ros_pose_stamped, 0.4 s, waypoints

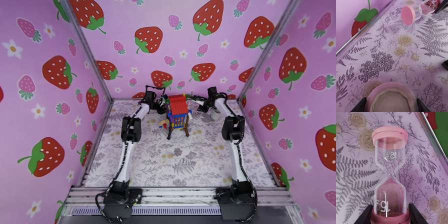R 605 -195 57, 41 37 -83, 85 -47 22, 42. L 601 70 64, 35 -75 -57, -91 -42 -1, 58. Camera -124 55 882, 64 0 -77, 0 -100 -1
right_pose: {position: {x: 0.6052, y: -0.1950, z: 0.0571}, orientation: {x: -0.809, y: -0.511, z: -0.286, w: 0.048}}
right_gripper: {position: 0.0424}
left_pose: {position: {x: 0.6009, y: 0.0702, z: 0.0639}, orientation: {x: 0.745, y: -0.479, z: 0.393, w: 0.248}}
left_gripper: {position: 0.0575}

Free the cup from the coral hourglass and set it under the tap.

right_pose: {position: {x: 0.5978, y: -0.1952, z: 0.0719}, orientation: {x: -0.810, y: -0.508, z: -0.287, w: 0.052}}
right_gripper: {position: 0.0374}
left_pose: {position: {x: 0.5986, y: 0.0797, z: 0.0788}, orientation: {x: 0.747, y: -0.477, z: 0.391, w: 0.249}}
left_gripper: {position: 0.0521}
